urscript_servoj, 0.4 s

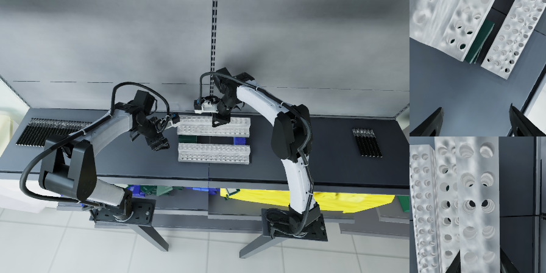R joints 36 128 115 -65 -15 -55, 370 6 112, 2 33 -94, 100 3 4, 32. L joints -12 79 52 -45 18 46, 270 201 107, 22 -36 -91, -87 -49 -1, 74. Camera -187 13 855, 54 3 -84, 8 -100 2
servoj([0.6211, 2.2338, 2.0057, -1.1296, -0.2537, -0.9585]) # right
rq_move(167) # right
servoj([-0.2036, 1.3845, 0.9024, -0.7873, 0.3224, 0.8073]) # left
rq_move(50) # left

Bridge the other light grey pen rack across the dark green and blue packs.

servoj([0.6220, 2.2274, 1.9257, -1.0931, -0.2556, -0.9646]) # right
rq_move(255) # right
rq_move(46) # left
